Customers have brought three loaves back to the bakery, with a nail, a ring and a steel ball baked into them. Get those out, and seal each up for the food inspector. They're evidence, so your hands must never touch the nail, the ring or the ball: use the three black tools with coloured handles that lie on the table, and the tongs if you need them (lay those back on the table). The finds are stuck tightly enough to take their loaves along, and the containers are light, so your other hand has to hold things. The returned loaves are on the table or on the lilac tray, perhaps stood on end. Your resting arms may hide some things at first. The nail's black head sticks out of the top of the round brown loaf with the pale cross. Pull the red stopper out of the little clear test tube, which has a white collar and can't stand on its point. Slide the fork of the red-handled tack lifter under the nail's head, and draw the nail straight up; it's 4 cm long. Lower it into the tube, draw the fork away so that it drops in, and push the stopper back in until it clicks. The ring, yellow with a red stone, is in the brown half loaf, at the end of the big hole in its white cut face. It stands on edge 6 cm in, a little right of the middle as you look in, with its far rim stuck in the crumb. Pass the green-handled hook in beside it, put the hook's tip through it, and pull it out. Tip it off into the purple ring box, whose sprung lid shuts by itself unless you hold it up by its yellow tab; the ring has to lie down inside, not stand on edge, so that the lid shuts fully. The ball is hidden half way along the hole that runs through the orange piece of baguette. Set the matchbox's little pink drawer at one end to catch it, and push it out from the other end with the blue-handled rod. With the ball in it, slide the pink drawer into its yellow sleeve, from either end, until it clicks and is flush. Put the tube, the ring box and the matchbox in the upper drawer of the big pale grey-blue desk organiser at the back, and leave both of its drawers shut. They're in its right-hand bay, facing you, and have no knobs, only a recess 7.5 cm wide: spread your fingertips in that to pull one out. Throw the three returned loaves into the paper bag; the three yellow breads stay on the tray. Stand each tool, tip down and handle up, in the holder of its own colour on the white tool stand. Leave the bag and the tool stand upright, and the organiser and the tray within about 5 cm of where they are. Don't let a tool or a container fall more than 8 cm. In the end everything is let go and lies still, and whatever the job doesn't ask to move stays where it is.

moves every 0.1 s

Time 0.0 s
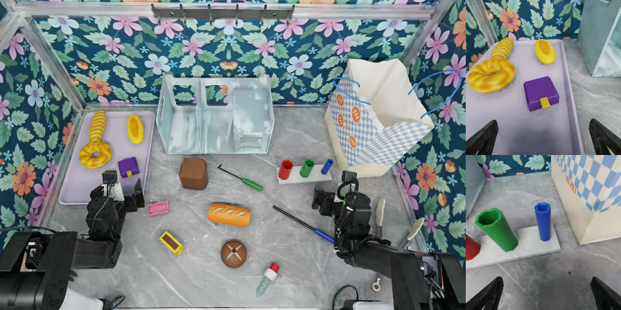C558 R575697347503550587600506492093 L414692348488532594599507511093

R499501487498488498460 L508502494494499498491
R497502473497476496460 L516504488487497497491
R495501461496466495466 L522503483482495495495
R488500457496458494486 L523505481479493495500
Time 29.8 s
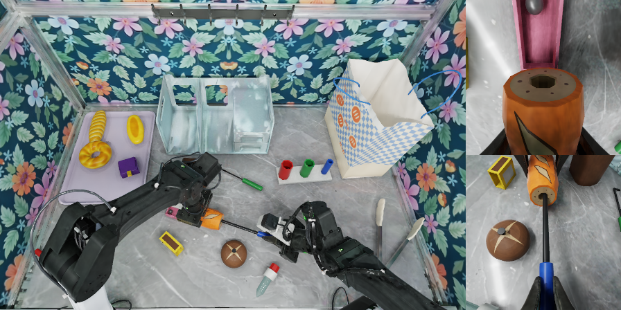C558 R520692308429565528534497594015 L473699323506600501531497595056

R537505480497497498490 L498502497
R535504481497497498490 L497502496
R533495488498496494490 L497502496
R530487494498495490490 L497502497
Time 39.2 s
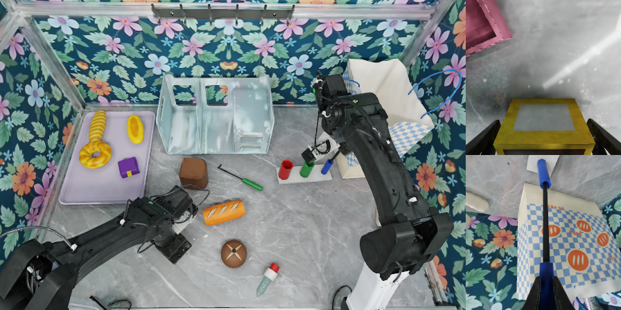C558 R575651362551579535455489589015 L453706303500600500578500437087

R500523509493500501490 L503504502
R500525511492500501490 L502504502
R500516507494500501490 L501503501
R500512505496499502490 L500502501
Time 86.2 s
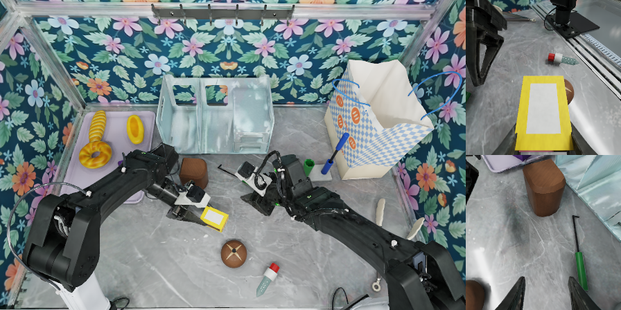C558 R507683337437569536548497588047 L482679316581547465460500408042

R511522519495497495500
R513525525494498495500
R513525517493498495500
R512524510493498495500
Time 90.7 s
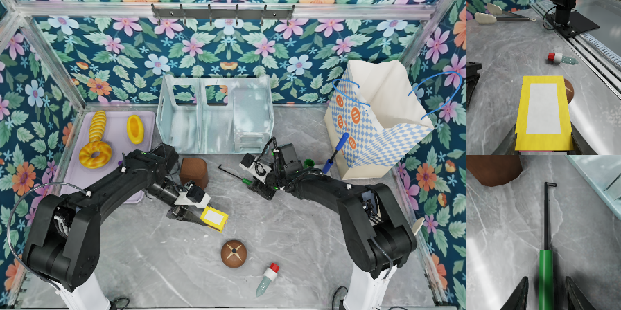C558 R513707355445578531549500587041 L482679316581548465460500408042

R497509502
R497506502
R497504502
R497503502
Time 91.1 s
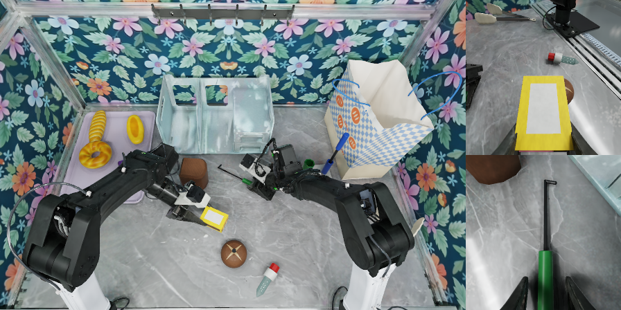C558 R513708355445577531549500587041 L482679316581548465460500408042

R497504501
R498504501
R498504501
R499502501
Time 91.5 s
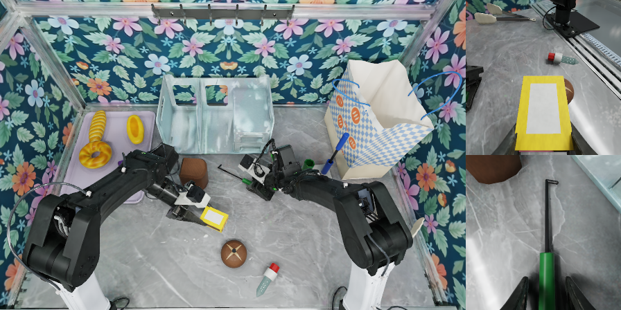C558 R512709355444577531548500588041 L482679316581548465460500408042

hold
hold
hold
hold
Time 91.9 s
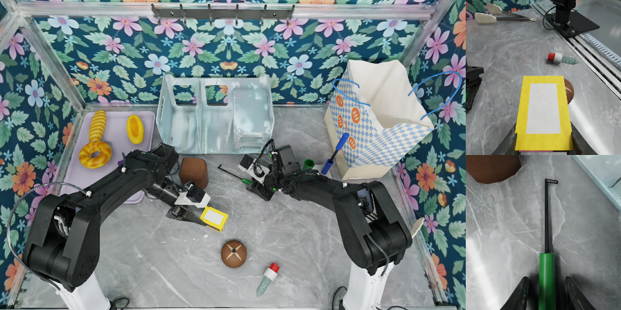C558 R512709355445577531549500587041 L482679316581548465460500408042

hold
hold
R500499501500500500466
R500499500500500500466
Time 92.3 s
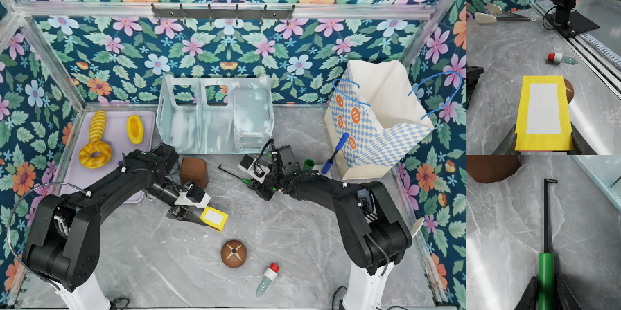C558 R512709355445578531549500587019 L482679316581548465460500408042

R500499500500500500483
R500499500500500500493
R500499500500500500493
R500499500500500500493
R503485499500503500490
R507471497500505500490
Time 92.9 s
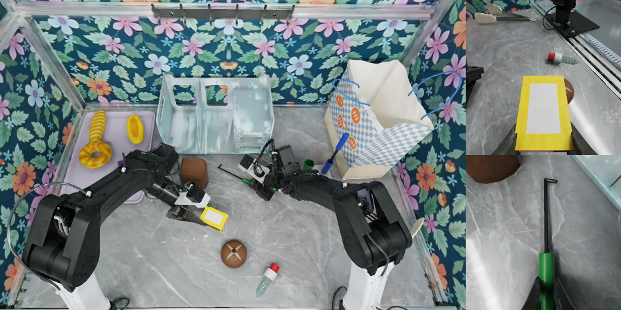C558 R513709355445578531550500587015 L482679316581548465460500408042

R516457494500513500490
R524445491501520501490
R534440487502529501490
R543444483500535501490
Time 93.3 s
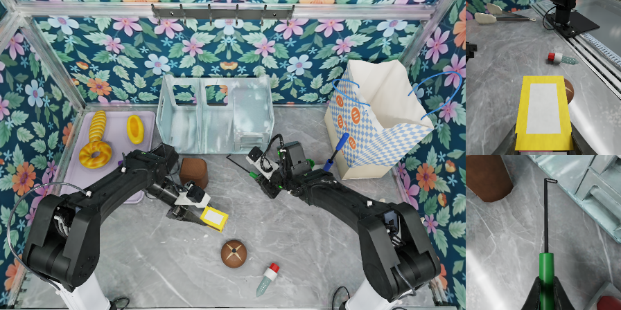C558 R519693353452576542565499576015 L482679316581548465460500408042

R549449481498540500490 L522509499500505500490
R552452481497543500490 L543519498500510500490
R554453480497545500490 L561528498500514500490
R555456478497545500490 L567533501501515499490
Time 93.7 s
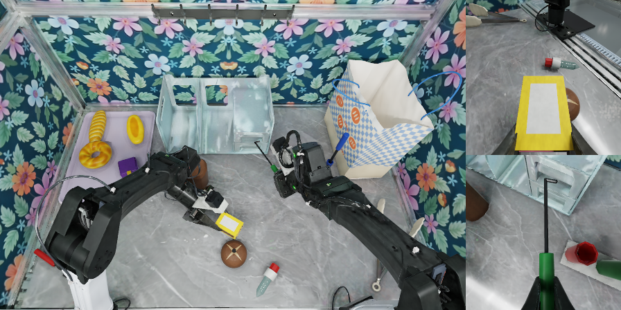C558 R532677348471576558589500545015 L495685313576547455449498414042

R555455477497545500490 L566532505502513499490
R555450479499545500490 L566529506502513499490
R540460486500534500490 L560528505502511499490
R527476490501522499490 L553529502501510499490
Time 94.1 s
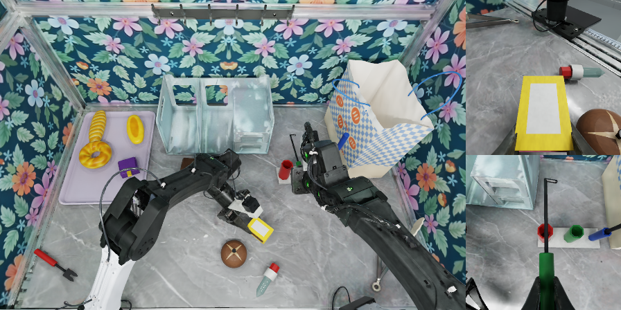C558 R544664343493577563599501510015 L516694314568547444437500423042

R516491493500512499490 L536530500500507500490
R510495495500506498490 L525531502500505501490
R507493498502504499490 L512530502
R505491499503503499490 L506530502
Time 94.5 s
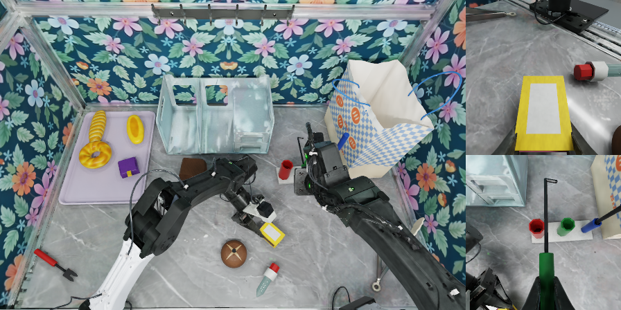C558 R547665342498579562600500504015 L523703314565547440433499426042

R504491500503502500490 L503521501
R502492501 L503514502
R501493501 L502510501
R500496501 L502510500
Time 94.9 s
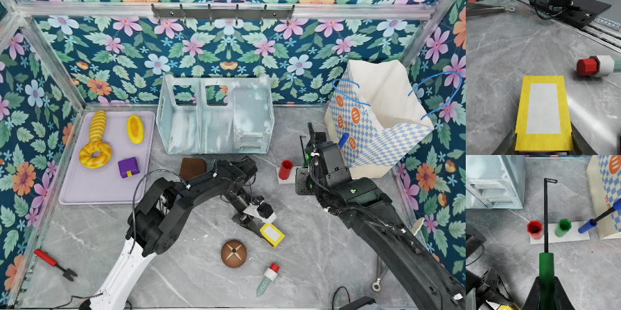C558 R547663341499578563600499502015 L524705314565548441433499426042

R500497501 L502510500
R500497501 L502510500
R500498501 L501509500
L501506499
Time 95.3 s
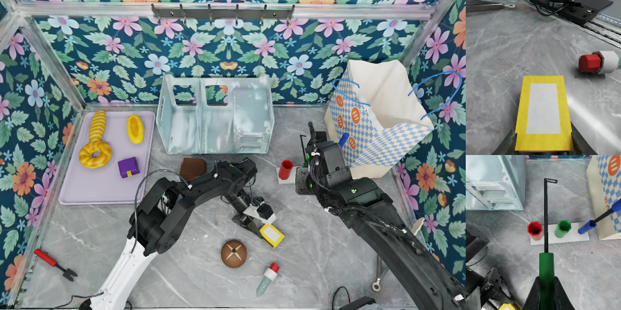C558 R547663342499577564600500502015 L524707314565548441433499426042

L501502499
hold
hold
hold
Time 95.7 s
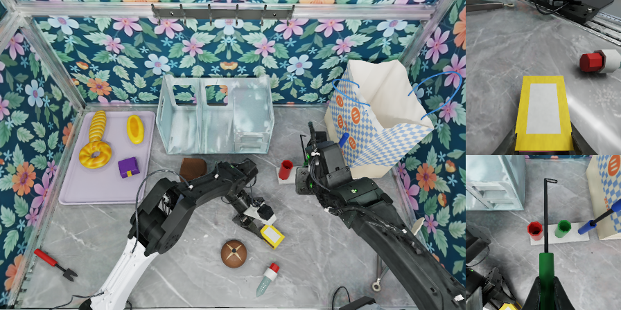C558 R547663342499577564600500502015 L524707314565548441432500426042

hold
L500499500500500500537
L500499500500500500537
L500499500500500500524
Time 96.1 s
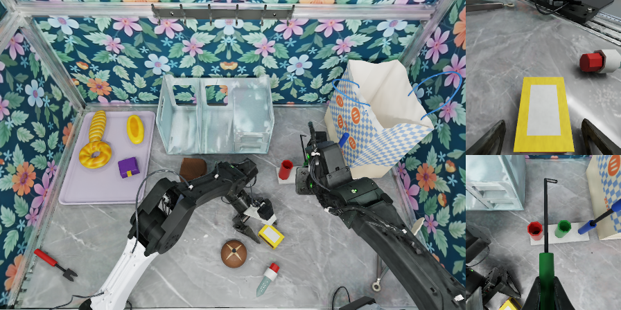C558 R547663342499577564600500502015 L524707314565548441432500426078

hold
hold
hold
L492490507
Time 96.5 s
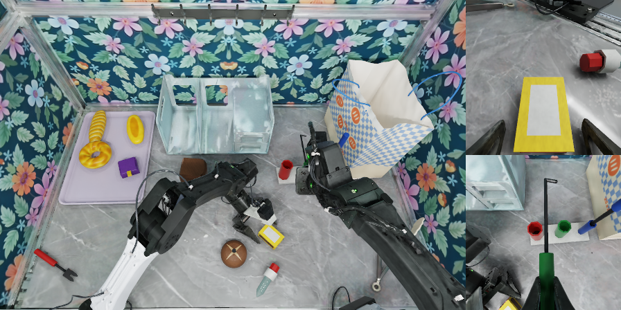C558 R547663342499577564600500502015 L524707314564548440432499426078

L484480514
L476472517500497504500
L470468519500493507500
L460469512498486513500
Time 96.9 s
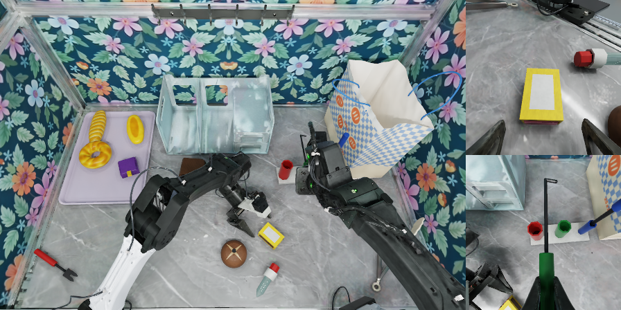C558 R547663342499577564600500502015 L518703318564550442435495424078

L456464506498481517500
L453466504496475520500
L454472510496471520500
L451484513494468521500
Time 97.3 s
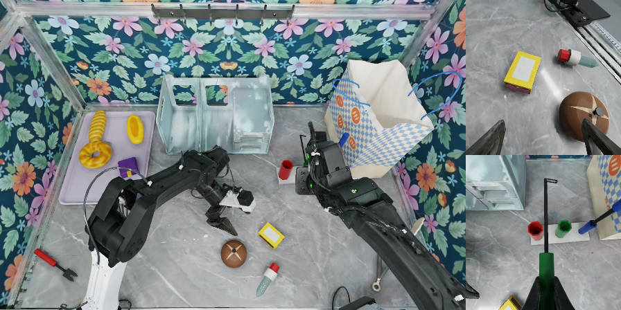C558 R547663341499577564600500502015 L503694317566559453456480412078

L448492515492466522500
L446495517491465523500
L445496518491465523500
L444496520491464523500
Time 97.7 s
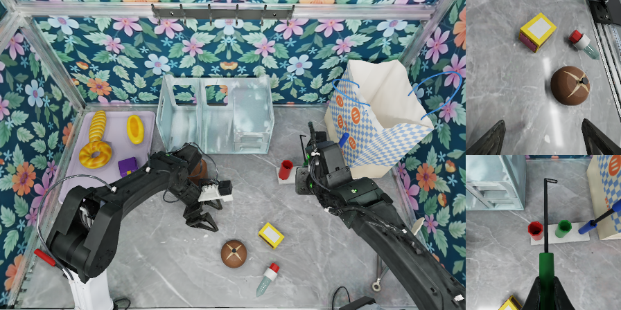C558 R547663341499577564600500502015 L486692320564570468494464407078

L442498520491464523500
L442499521490464523500
L441499522490464523500
L442499524490463523500
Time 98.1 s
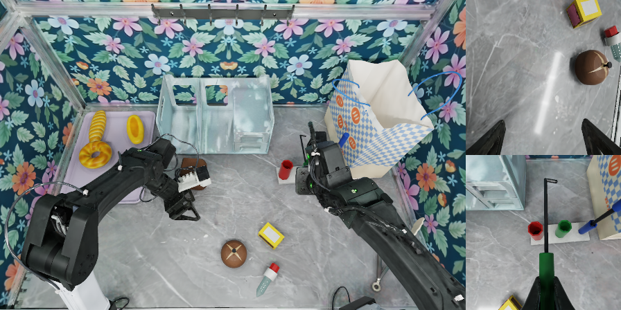C558 R547663341499577564600500502015 L469693327557580483534458416078

L442498525490463522500
L443496529492463521500
L444493534494463519500
L445493538494463518500
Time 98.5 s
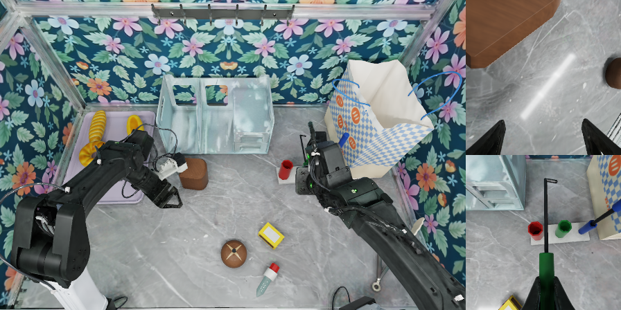C558 R547663342498577564600500502015 L452692335546589494568460439078

L446496538494463517500
L447500538493463516500
L447503536493462516500
L447502537493463516500
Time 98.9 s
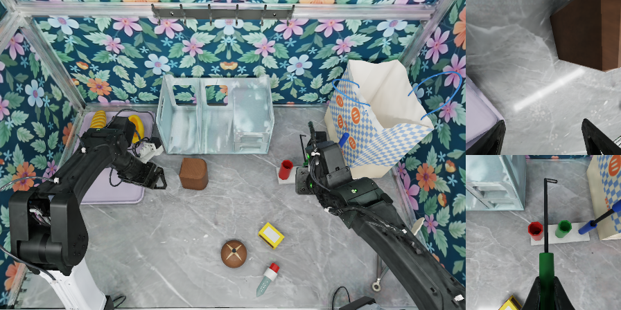C558 R547662342498577564600500502015 L437692346534594502590468469078

L447501538494463517500
L447502539493464517500
L447503537493464518500
L448506534492465517500
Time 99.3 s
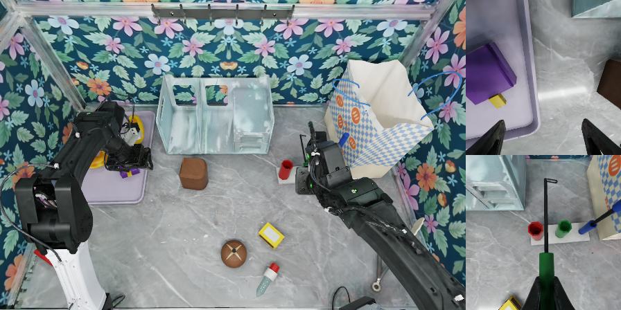C558 R547662342498577564600500502015 L423692360519598506598481502078

L450507530491466517500
L457507523492471515500
L463506516493475513500
L471505507494481510500
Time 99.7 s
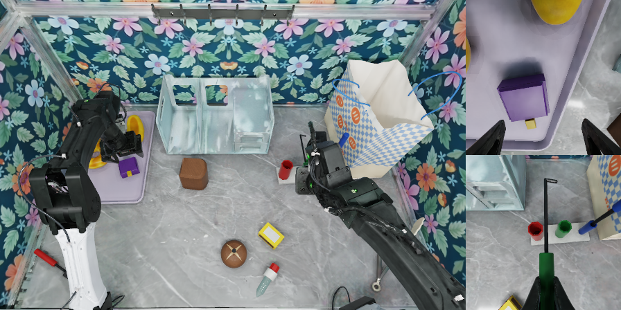C558 R547662342498577564600500502015 L413695370507600504596492528078

L475502505495485508500
L481501501496489507500
L484501499497492506500
L488501497497495505500
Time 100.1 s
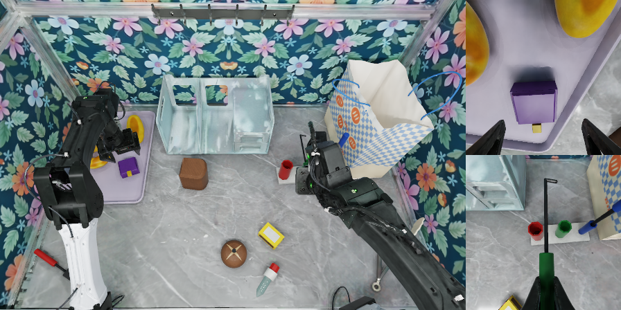C558 R547662342498577564600500502015 L410696371504600502593496535078

L489500498498496504500
L489500500499497504500
L489500500500497504500
L490501500500497503500
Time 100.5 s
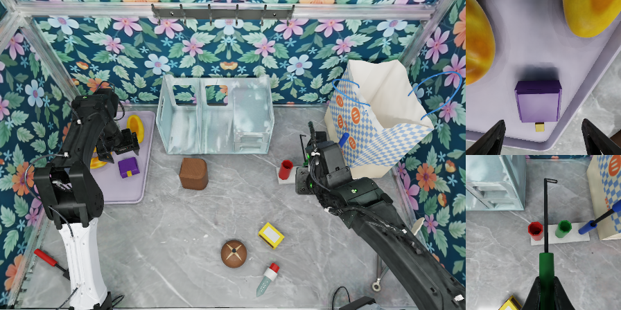C558 R547662342498577564600500502015 L409695370502600501593498537078

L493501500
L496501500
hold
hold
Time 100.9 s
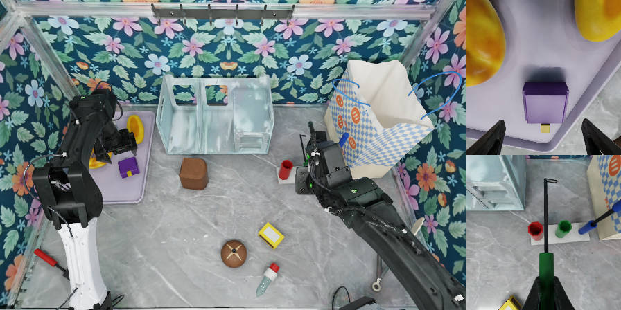C558 R547662342498577564600500502015 L407695370500600501592500539078

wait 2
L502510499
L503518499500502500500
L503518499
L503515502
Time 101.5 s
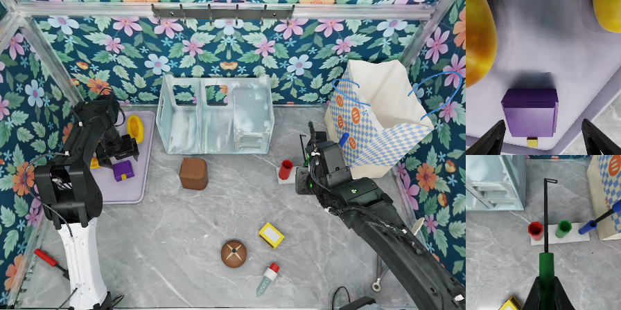C558 R547662342498577564600500502015 L408701368500600497592501539078

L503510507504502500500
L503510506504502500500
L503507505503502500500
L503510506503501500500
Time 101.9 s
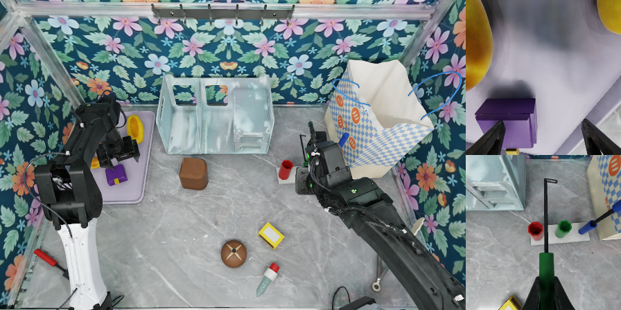C558 R547662342498577564600500502015 L408703368499600498592501538078

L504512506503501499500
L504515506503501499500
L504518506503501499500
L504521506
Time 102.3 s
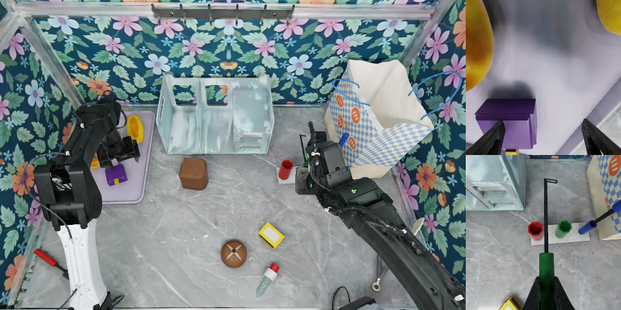C558 R547662342498577564600500502015 L407703368498600499592502539078

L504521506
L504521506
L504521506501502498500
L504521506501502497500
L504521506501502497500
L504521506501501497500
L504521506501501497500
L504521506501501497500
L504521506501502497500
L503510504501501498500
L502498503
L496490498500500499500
